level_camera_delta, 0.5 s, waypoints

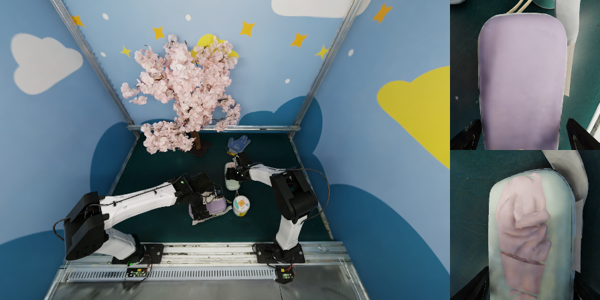R 60 775 427, -34 87 34, 94 34 7, 78. L -87 716 236, 24 97 8, 27 1 -96, 89. Camera 803, 1 78 63, 100 -2 0

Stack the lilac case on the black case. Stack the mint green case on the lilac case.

R501501498499500500491 L489450497513501486502
